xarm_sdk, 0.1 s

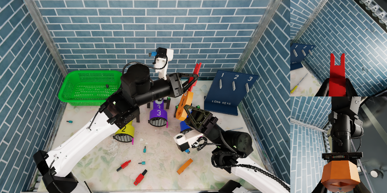R 203 -82 444, 34 74 57, -67 -24 71, 40. L 268 -102 511, 36 -93 5, -67 -22 71, 24. Camera -106 45 886, 63 0 -78, -1 -100 0
right.set_servo_cartesian([203.1, -81.9, 444.2, 50.9, 24.4, 136.7])
right.set_gripper_position(356)
left.set_servo_cartesian([268.4, -101.9, 510.9, 85.6, -44.5, 24.4])
left.set_gripper_position(212)

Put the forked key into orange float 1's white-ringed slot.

right.set_servo_cartesian([203.0, -82.9, 446.2, 50.4, 24.3, 136.3])
right.set_gripper_position(0)
left.set_servo_cartesian([269.2, -104.1, 504.4, 87.2, -44.3, 22.7])
left.set_gripper_position(0)
